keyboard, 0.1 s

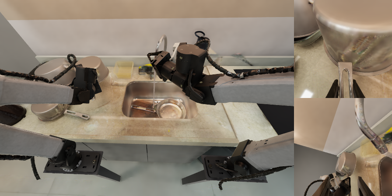R 15 286 419, -57 12 81, 40 90 15, 45. L -312 457 440, -37 57 74, 90 0 44, 22. Camera 712, -2 79 62, 100 2 0

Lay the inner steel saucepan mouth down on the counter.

R> d1 x1 L> f9 w1 x22
